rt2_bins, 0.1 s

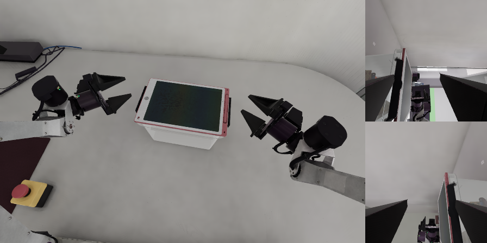R 425 -204 221, 68 73 0, -1 0 -100, 71. L 460 179 221, 53 -85 -1, 2 0 100, 72. Camera 107 -37 635, 51 5 -86, 9 -100 0

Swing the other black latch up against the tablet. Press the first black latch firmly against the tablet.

0 128 125 134 128 125 126 0 128 131 133 128 125 129 0
